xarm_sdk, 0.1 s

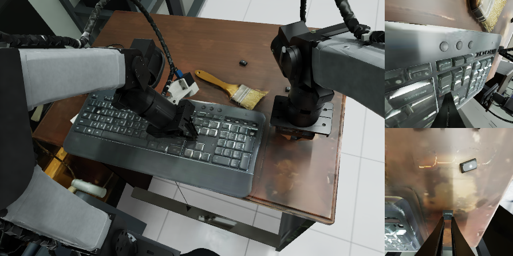R 326 -25 22, 0 0 -100, 6 -100 0, 15. L 266 174 26, 5 -52 -85, 5 -85 52, 0. Camera 49 -1 547, 39 31 -87, 35 -92 -17
right.set_servo_cartesian([325.8, -25.3, 22.4, 180.0, -0.3, 3.4])
right.set_gripper_position(134)
left.set_servo_cartesian([265.8, 173.8, 26.2, 148.4, -1.1, 4.0])
left.set_gripper_position(0)

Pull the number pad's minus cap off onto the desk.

right.set_servo_cartesian([324.4, -25.7, 18.3, 179.4, 0.4, 3.6])
right.set_gripper_position(0)
left.set_servo_cartesian([260.0, 174.9, 12.3, 149.6, 0.7, 4.0])
